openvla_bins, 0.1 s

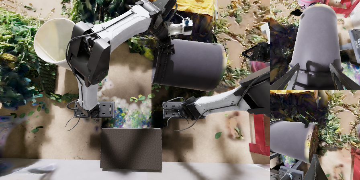R 473 -156 549, -20 -24 95, 97 7 22, 0. L 175 -210 599, 65 25 71, -8 96 -27, 78. Camera 864, -5 -15 -99

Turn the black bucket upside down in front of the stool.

128 128 128 128 128 128 0 134 123 132 123 129 132 213
